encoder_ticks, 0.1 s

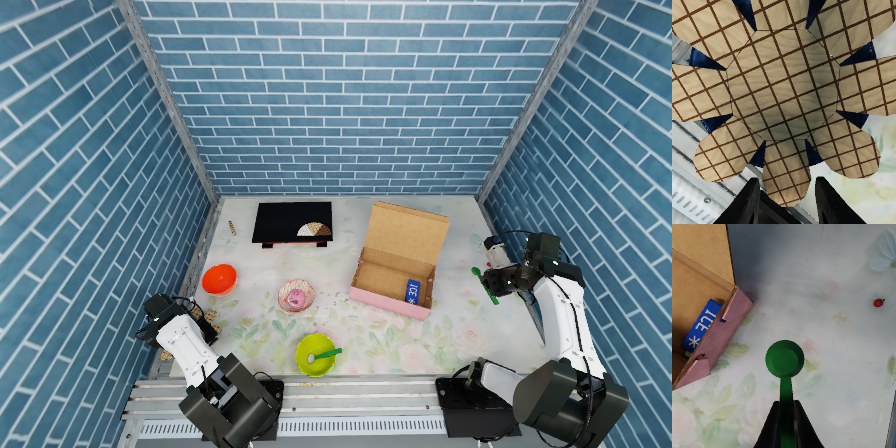R joints -23 64 57 -60 -18 -34, 248 -357 181, 45 12 -88, 25 -97 -1, 11. L joints 50 58 35 -59 0 0, 107 430 77, 10 11 -99, 76 -65 0, 41. Camera -135 77 889, 64 -2 -77, -1 -100 1
1782,2779,2701,1363,1848,1656,11,2619,2703,2451,1374,2050,2053,41

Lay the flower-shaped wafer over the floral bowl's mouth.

1782,2779,2701,1363,1848,1656,0,2619,2697,2455,1364,2050,2052,49
